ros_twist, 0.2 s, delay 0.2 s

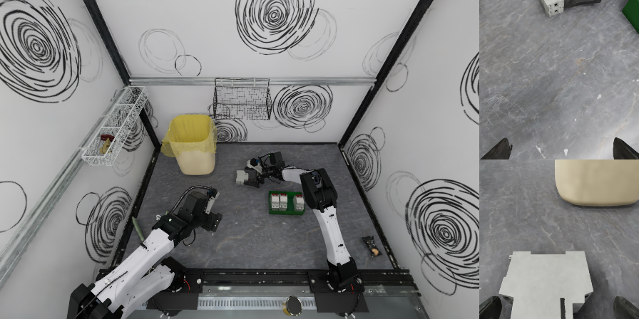R 487 23 27, 9 92 -38, 100 -9 2, 89. L 221 176 135, 55 -32 -77, -49 -87 1, 81. Camera -130 64 888, 65 0 -76, 0 -100 0

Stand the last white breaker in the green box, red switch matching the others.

right_twist: {linear: {x: -0.003, y: 0.002, z: -0.005}, angular: {x: -0.02, y: 0.02, z: -0.01}}
right_gripper: {position: 0.093}
left_twist: {linear: {x: 0.000, y: 0.000, z: 0.000}, angular: {x: 0.00, y: 0.00, z: 0.00}}
left_gripper: {position: 0.080}
